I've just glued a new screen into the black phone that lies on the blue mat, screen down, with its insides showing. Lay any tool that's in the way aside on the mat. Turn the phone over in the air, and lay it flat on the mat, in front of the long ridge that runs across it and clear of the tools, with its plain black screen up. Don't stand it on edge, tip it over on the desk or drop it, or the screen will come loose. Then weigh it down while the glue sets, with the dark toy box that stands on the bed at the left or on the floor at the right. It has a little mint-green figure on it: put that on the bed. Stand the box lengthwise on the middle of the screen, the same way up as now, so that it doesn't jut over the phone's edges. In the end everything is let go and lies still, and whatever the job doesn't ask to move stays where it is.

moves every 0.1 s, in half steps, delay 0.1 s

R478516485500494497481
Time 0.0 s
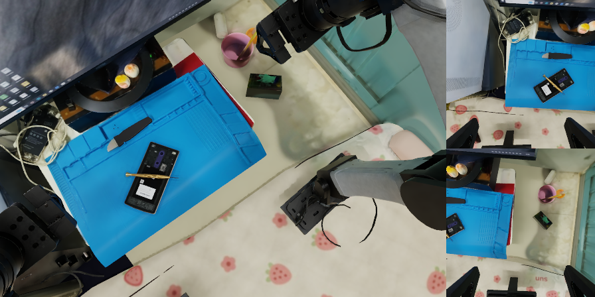C575 R524604328470589533574500567095 L433602250470588537576499565095

R457530470497486494481
R441544457496482493490
R455530466498488496500
R458528468501490496481
R454528467503490497481
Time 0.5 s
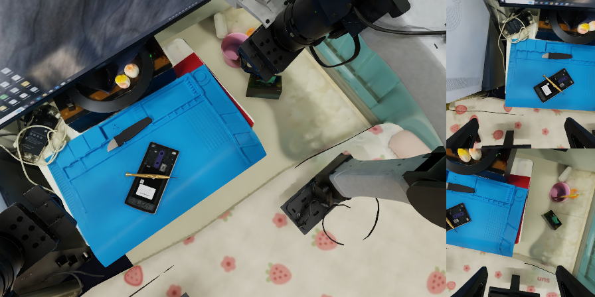C575 R516611322470592526566500575072 L433602250470588537576499565095

R443536459501486496490
R455526468500490497500
R456528471501490496486
R450534471500490494487
R440548462497484492493
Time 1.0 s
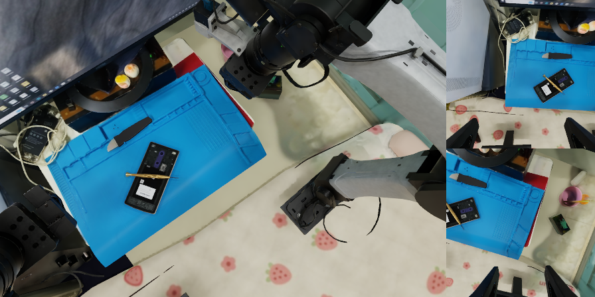C575 R506617314470593523557498582048 L433602250470588537576499565095

R453540471497490492500
R454538473498490493500
R450538469500488494500
R441546460498484493500
R453540468498488493500
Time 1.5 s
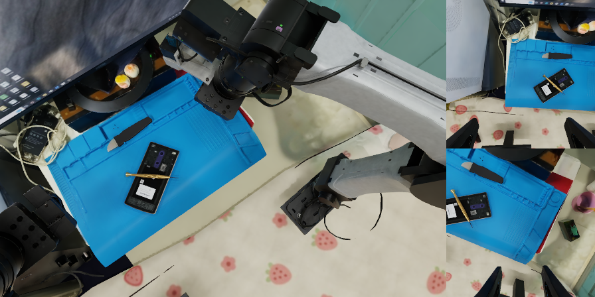C575 R495625307472594518546497589045 L433602250470588537576499565095

R451540470498490493500
R450540466498488493500
R441546457497484492500
R454538467498488493500
R453536468498488493500
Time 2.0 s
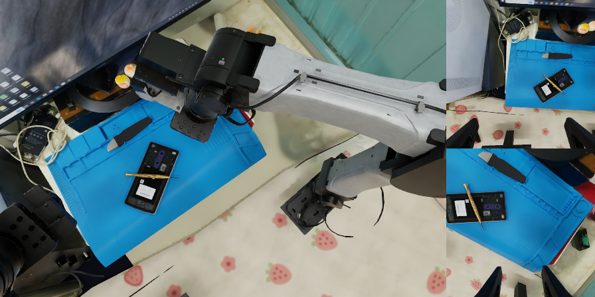C575 R484634299476596513536497593045 L433602250470588537576499565095

R447534466498486496500
R437538459498482493500
R446528467498486496500
R444526466499486499500
R444526463497484497500
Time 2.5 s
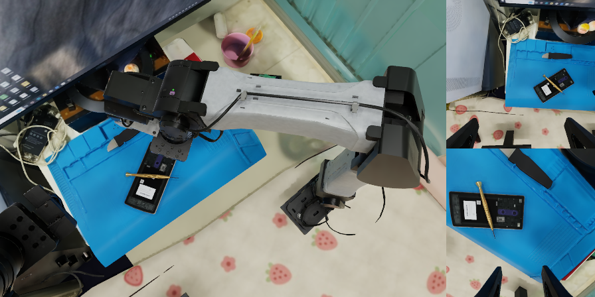C575 R475643292480598509526496597045 L433602250470588537576499565095

R433534455497480494500
R445530462497484494500
R451536461497482494500
R454536461497482494500
R447538460496480496500
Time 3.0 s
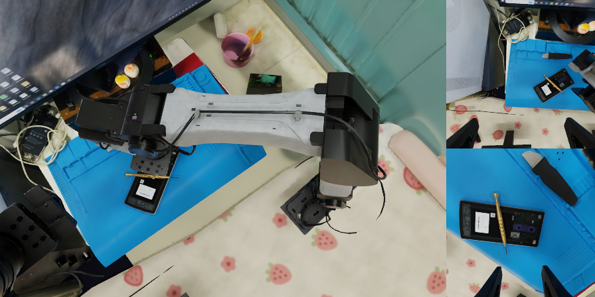C575 R464650286483598507517496598045 L433602250470588537576499565095

R454536461496482496500
R471538472496486496500
R483534481497490497500
R487530485497492500500
R493532485499492499500
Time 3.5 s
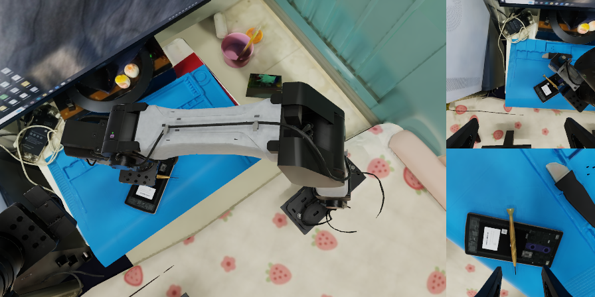C575 R457657282484599505510497599045 L433602250470588537576499565095

R498534484498492496500
R501536484497492494500
R503536486497492494500
R504534484497494494500
R504534484498494493500
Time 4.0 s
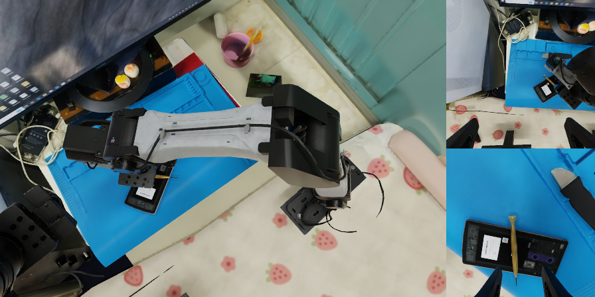C575 R456661281483598504509497600045 L433602250470588537576499565095

R504528484497494492500
R505524486497494492500
R508518489497494494500
R508512489497494494500
R508512489497494494500
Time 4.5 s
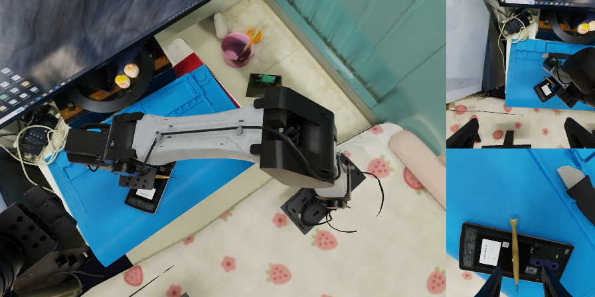C575 R455664281484599504508497600045 L433602250470588537576499565095

R508510489497496494500
R508510489497496494500
R508510489497496494500
R508510489497496494500
R508510489497496494500
R510510490497496494500
R508510491497496494500
R510508496500498494500
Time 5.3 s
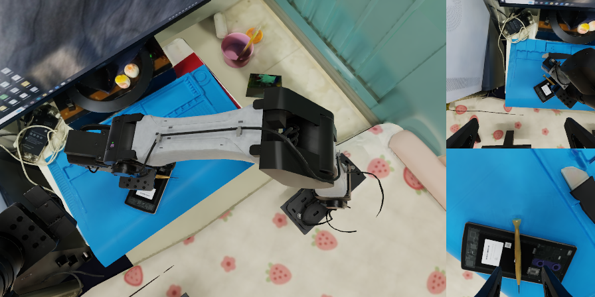C575 R455664280484599503507498600045 L433602250470588537576499565095

R508508497
R508506497
R508506500
R508506500
R508506500
R508506500
R508506500
R508506500
R507506501
R507504501
R506504503
R506504503
R506504503
R507510501
R508514500
R510516498500498497500
R507518498
R501518499
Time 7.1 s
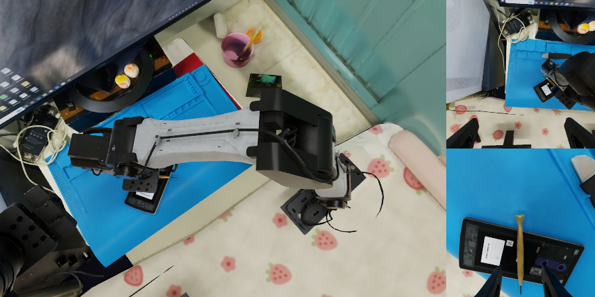C575 R457666279486599503506498600045 L433602250470588537576499565095

R500514500
R499514499
R499516499
R497516497
R496516499
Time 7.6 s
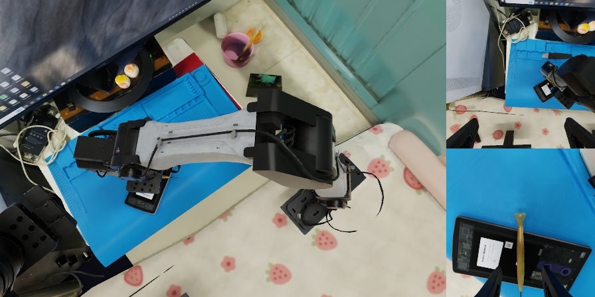C575 R458669279486599503506498600045 L433602250470588537576499565095

R496518499
R497514500
R497516500
R497514500
R497518500
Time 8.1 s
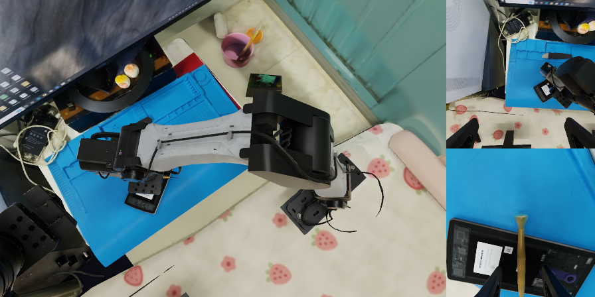C575 R458672279486599503506498600045 L433602250470588537576499565095

R497518500
R497514500
R497514500
R497514500
R500500500
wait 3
R500500500500500500460
R500500500500500500460
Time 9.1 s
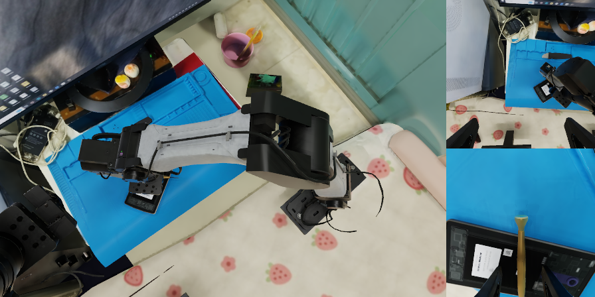C575 R458673278486599502506499600034 L433602250470588537576499565095

R501500501500500500477
R500500503501500499492
R500500503503500500492
R500500503503500500492
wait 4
R503468506500502500492
R506438508500504500492
R525434529500516500492
R541436550502528504492
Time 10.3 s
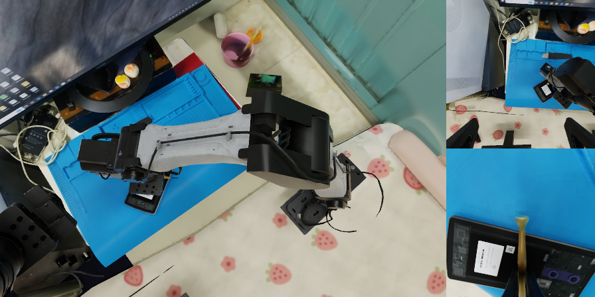C575 R458671278487599502506499600009 L433602250470588537576499565095

R546446553502532504492
R558462564502540504492
R559476565502542504492
R554484557502538504492
R548480563502542507492
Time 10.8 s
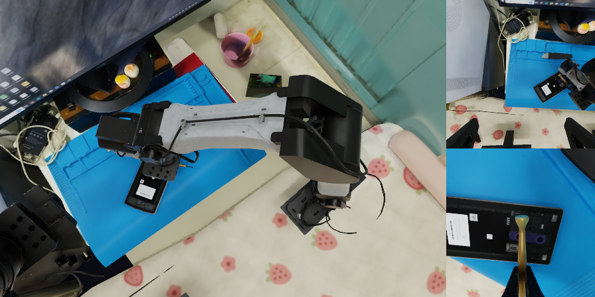C575 R470667287490599503523499597009 L433602250470588537576499565095

R544476567504544510492
R538476559504540510492
R544474561504540510492
R548474563504542510492
R548474557504538510492
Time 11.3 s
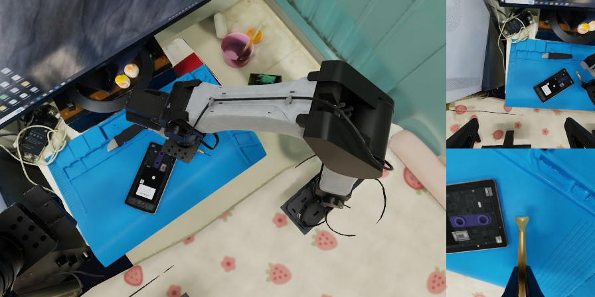C575 R480668297492599506545498589009 L433602250470588537576499565095

R552480561506540508492
R554486563506540508492
R545488551504534507492
R528508538504526507492
R509526525506516508492
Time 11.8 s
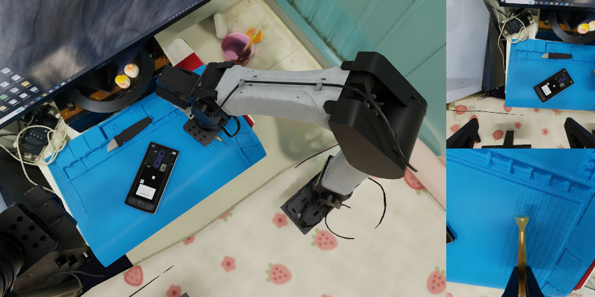C575 R492668307493599508563498577009 L433602250470588537576499565095

R499530516506510508492
R493524516504508507492
R488510516504508507492
R490502516504508507492
R496498513504508504522
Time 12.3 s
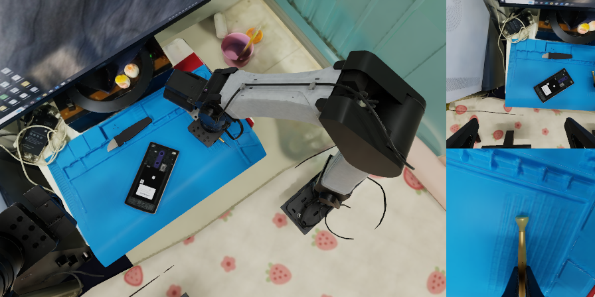C575 R493674308491599509565498576009 L433602250470588537576499565095

R500496511503508503522
R502496510501508501517
R503496511501508501500
R502496510501508501500
R502496510501506501500
R500464508501504501500
R499432507503502500500
R487424502503486500512
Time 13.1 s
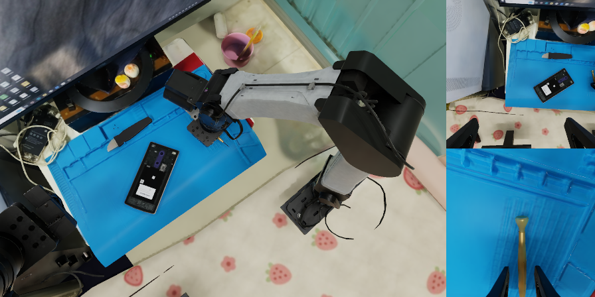C575 R492673308491599510566499576029 L433602250470588537576499565095

R482428496504470501512
R481450485504458498522
R484470476503450494516
R480478478501448496522
R474484481501446496514
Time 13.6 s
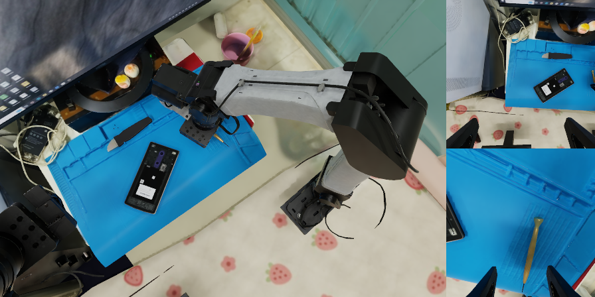C575 R488666306490599510549496587059 L433602250470588537576499565095

R473492482501446496520
R473496479500444494513
R471494478500444494519
R470490477500444497513
R468488475500444497507
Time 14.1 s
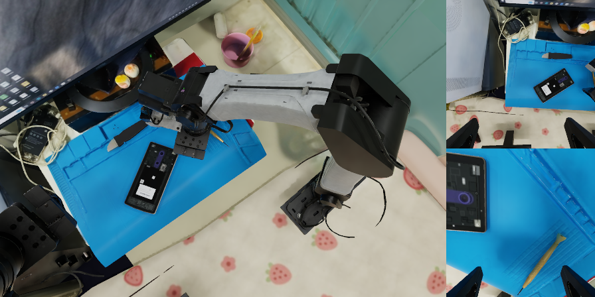C575 R483666303491599508517494598091 L433602250470588537576499565095

R470488474498446496500
R468486475498446496500
R470486474497446494500
R471484472497444494500
R473484471497444494500
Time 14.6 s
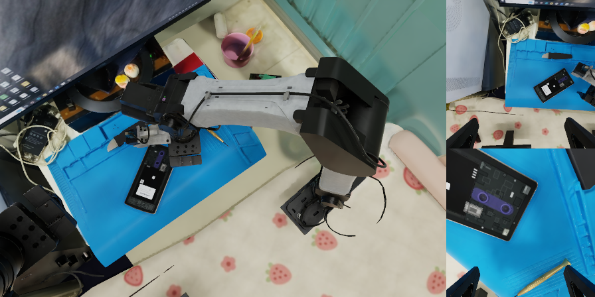C575 R477666298492599506483492598094 L433602250470588537576499565095

R474484469497444494500
R475482471498444493500
R475480471497444492500
R477480469497446492500
R481478471497446492500
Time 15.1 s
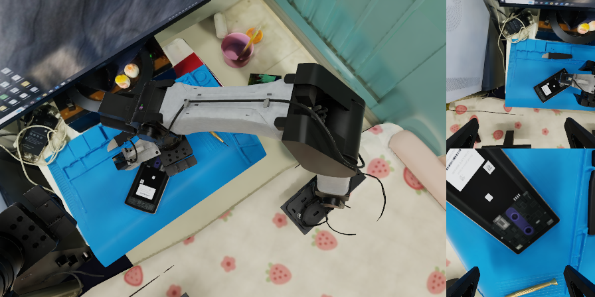C575 R470664293493600505450492586094 L433602250470588537576499565095

R484478471497446492500
R484476471496444490500
R484478471496444490500
R484480471497444489500
R488482469497444489500
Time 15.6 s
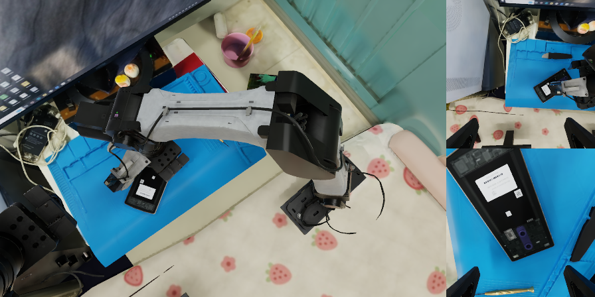C575 R463661288495600504424494565094 L433602250470588537576499565095

R489488471497444489500
R491492472497446489500
R497510480497460489500
R504520487496472490500
R510524493497484492500
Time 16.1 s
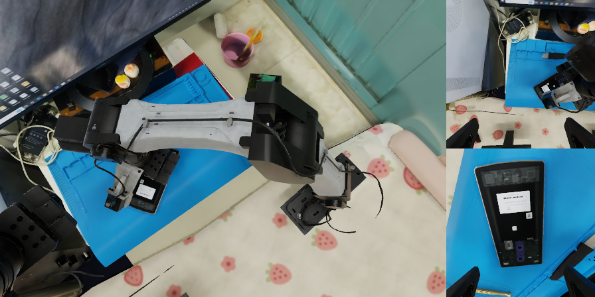C575 R459661284497600503408497538094 L433602250470588537576499565095

R507522496497490494500
R507524496497494494500
R504524496497496494500
R506524494498496496500
R506524494
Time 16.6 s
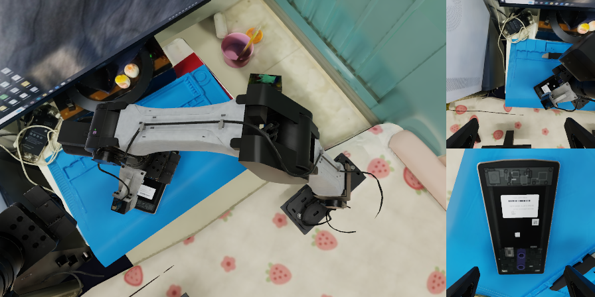C575 R459665283499600502406499533094 L433602250470588537576499565095

R506520494
R503512497
R503506500
R506506500
R508506500
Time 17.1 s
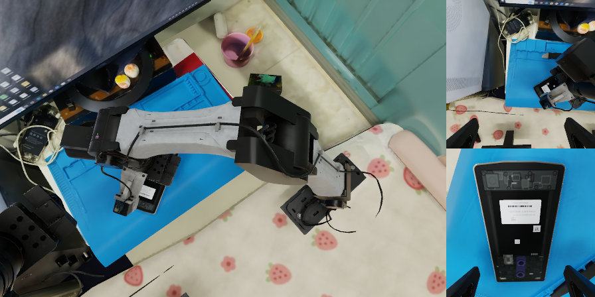C575 R459667282499600503405498532094 L433602250470588537576499565095

R508506500
R508506500497498494500
R508504500497498494500
R508504500
R508502500
R508502500
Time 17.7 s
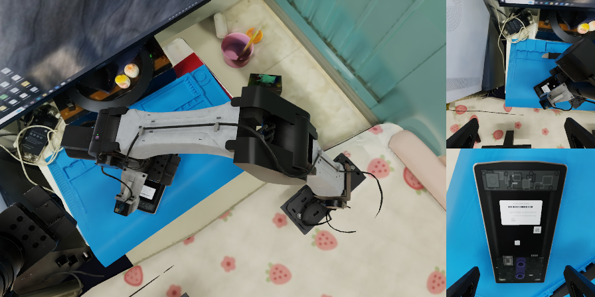C575 R459667282499600503405498531094 L433602250470588537576499565095

R508502500
R508502500
R508502500
R508502500
R508500500
R506500500
R504498498
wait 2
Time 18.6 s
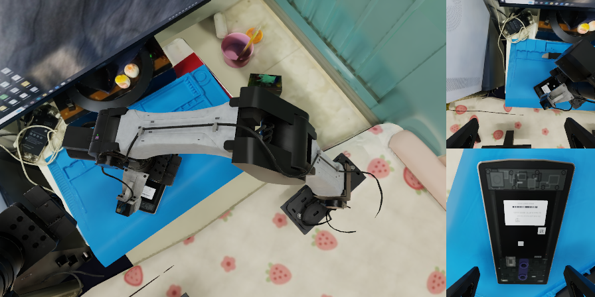C575 R460668282501600502405500530094 L433602250470588537576499565095

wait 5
R497498500
R497496500
R492502503
R489506506
R489508506
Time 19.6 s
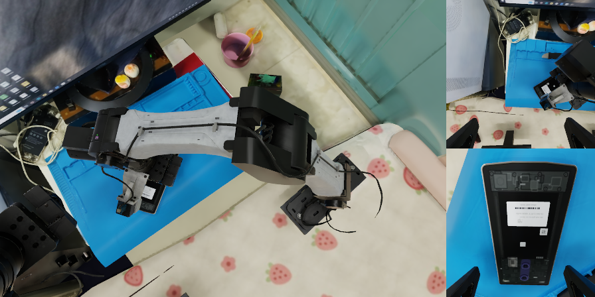C575 R460668282501600501405501530094 L433602250470588537576499565095

R489512506
R490514507
R487512507
R489514506
R487516505
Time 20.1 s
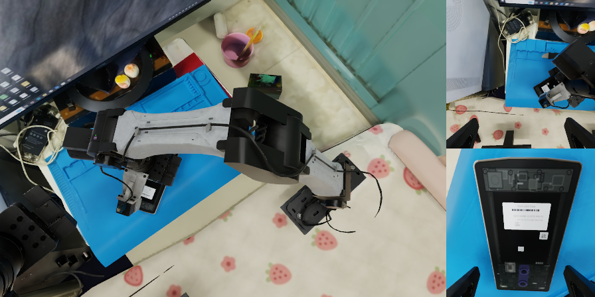C575 R459670282503600501405503530094 L433602250470588537576499565095

R487516505
R492520503
R494524503
R497522503
R497524503
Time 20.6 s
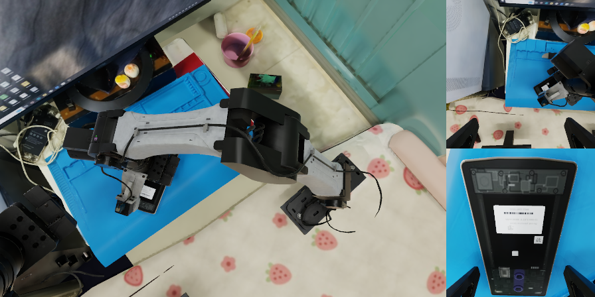C575 R458672283501600501405501530094 L433602250470588537576499565095

R500524503
R500526503
R500526503
R497522503
R497518503
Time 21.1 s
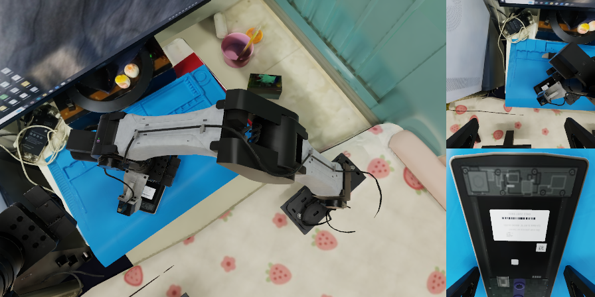C575 R458674283502600501405501530094 L433602250470588537576499565095

R500500500
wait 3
R500500500500500500471
R500500500500500500471
R499500501500500500484
R499500501500500500487
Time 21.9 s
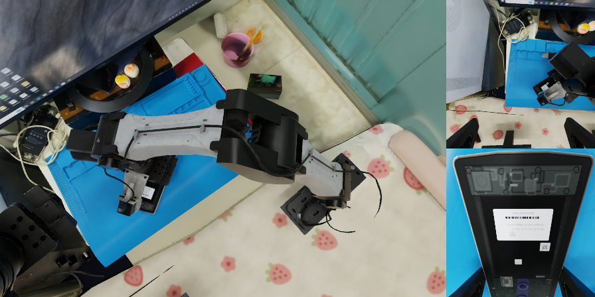C575 R458674283502600501405501530079 L433602250470588537576499565095

R499500501500500500487
R499500501500500500487
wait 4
R500470500497504503490
R500440500496506507490
R500442500496506507490
R501436499489514517490
R503430497482522527490
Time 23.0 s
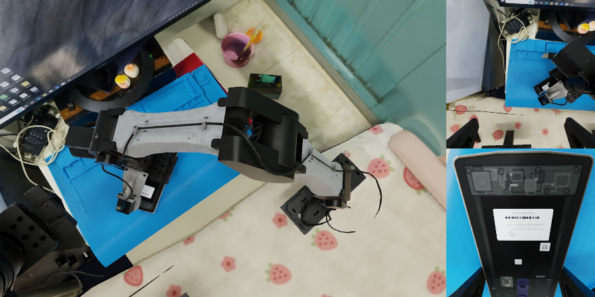C575 R459673283503600499405503531079 L433602250470588537576499565095

R503424497477530536490
R496426496474534542490
R487434493471534544490
R483444489471534544490
R480446489470534546490
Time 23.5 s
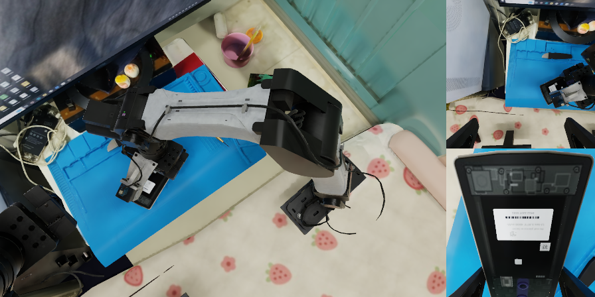C575 R463665284488598487412495547079 L433602250470588537576499565095

R477442489468534547490
R476438491469532550490 L512508511510512498500
R474434492467530552490 L520516522521524498500
R472432492466526553490 L529518531530536498500
R470430494464524554490 L532506539540540499500
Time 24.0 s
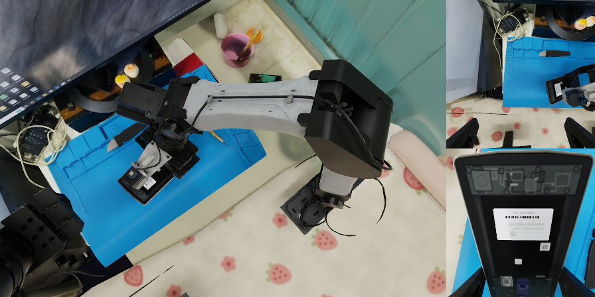C575 R466661284467591475425491566079 L435606251474588540580496561095

R470428494463522553490 L531498549545544502500
R472426492462518555490 L532498553545546502500
R470422491462514557490 L532496556545548502500
R473420491462512557490 L532494559547548500500
R474418492460510559490 L534492557548548502500
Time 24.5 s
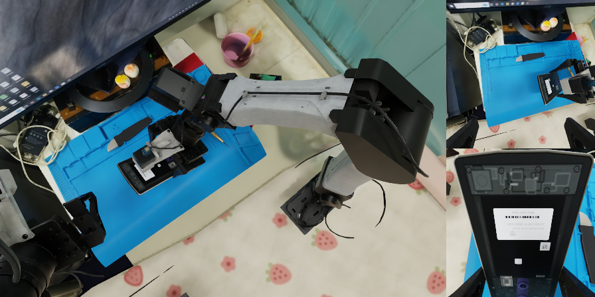C575 R468658284445575463438494578079 L441612256488579561591484538095

R474414492462506560490 L536490554550548503500
R476410493462504560490 L538486553551550502500
R479406493463502562490 L536482552552550503500
R483402495463498564490 L536480552552550503500
R487398496463496564490 L539480549552550503500
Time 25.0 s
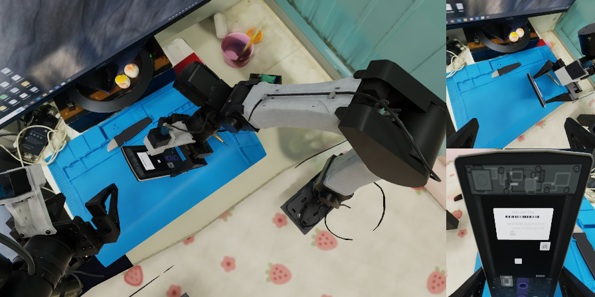C575 R468654284427551454448502585079 L447618263509564577596475510095

R493390499466490564490 L539478546552550503500
R499388499469486564490 L538478544552550503500
R506388500473474560490 L536482543552550503500
R517390500477466556490 L536484540552550503500
R517404494490470545490 L536482535552548503500
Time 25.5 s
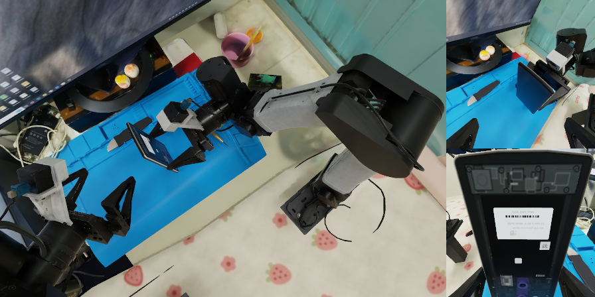C575 R467645287418517445446511584079 L453621271532544584594473479095

R517422486502478535490 L535480533552548503500
R515438481508484527490 L535478530554548505500
R511456483509490520490 L536478529554550505500
R508466489507494515490 L529474516544538506500
R505474491507496513490 L527474512541536506500
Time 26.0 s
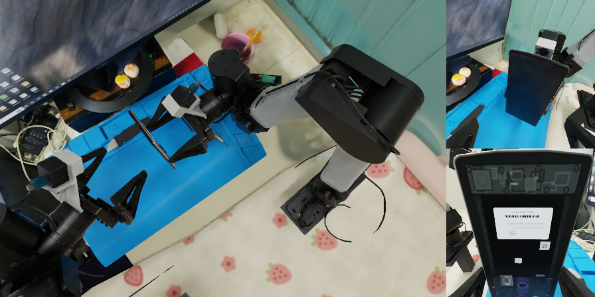C575 R469637287422503437438508578079 L457624278553524581585478451095

R504476493507498513490 L528474508537534505500
R503478494506500511490 L527484509534532502500
R503478494506500511490 L524490504524526501500
R503480494507500510490 L524488501524524501500
R503482494507500510490 L523486502523524502500
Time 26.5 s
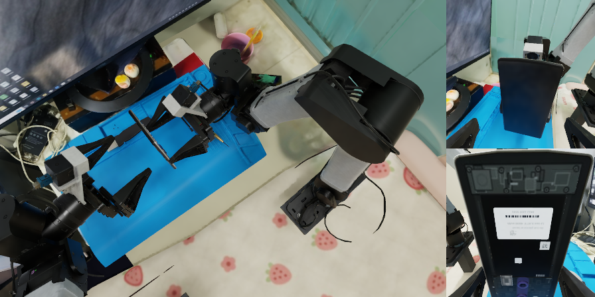C575 R469636287423503436437507577079 L460624281565511575576489436095

R503482494507500510490 L524492504521526501500
R503482494507500510490 L524496504520526500500
R503482494507500510490 L520492500518520501500
R503482494507500510490 L515490495516514501500
R503482494507500510490 L513486493511510503500
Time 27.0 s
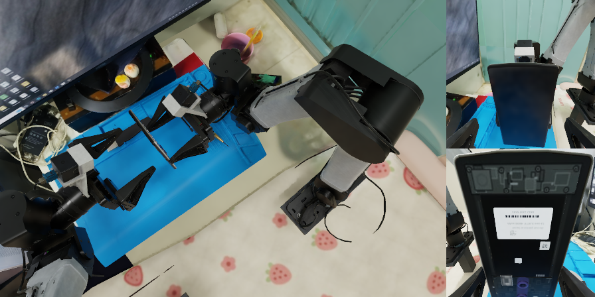C575 R469636287423503436437508577079 L462624283573504569569495428095

R503482494507500510490 L510490493507508501500
R503482494507500510490 L508496494503506500500
R503484494506500508490 L507500496
R501486496504500507490 L507502496
R500486497503500506490 L507504496
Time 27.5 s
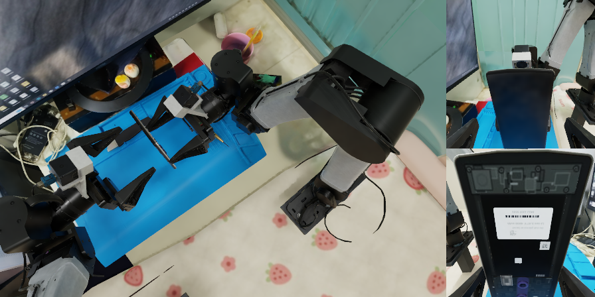C575 R469635287423502436437505577079 L463622283574502567567499426095

R500490497 L507504496
R500492497 L507506496
R500494497 L507506496
R500496497 L507506496
R500496497 L506506497
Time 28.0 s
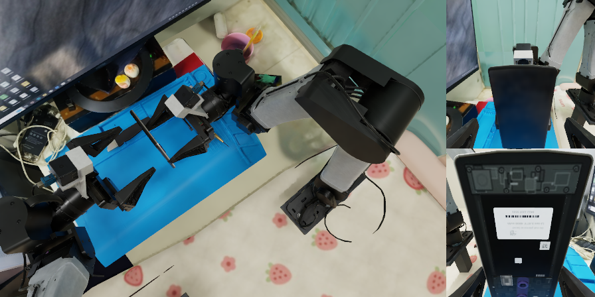C575 R469634287423501436436502577079 L463622283574502567567499426095

R500496497 L507506496
R500496497 L506504497
R500496497 L506504497
R500496497 L504504498
R500496497 L504504498
R501496499 L504504498
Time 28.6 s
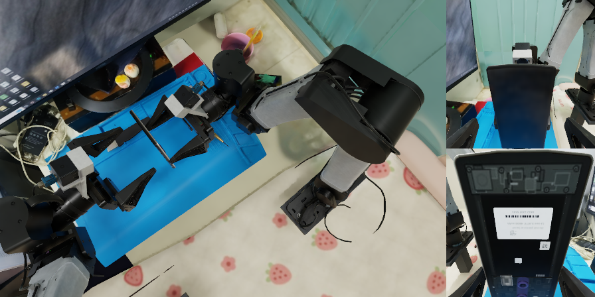C575 R469634287423501436436502577079 L463622282574502567567499426095

L504502498
L504502498
L504502498
L504502498
L503502497
L501502499
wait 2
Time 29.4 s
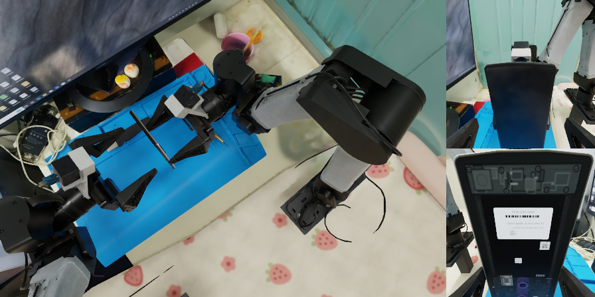C575 R469634286423501436436503577079 L464622282575502566566498425095

hold
L504502504
L507502510499502499500
L507502510
L506500514
L505494515500498500500
L503492514
L503490517
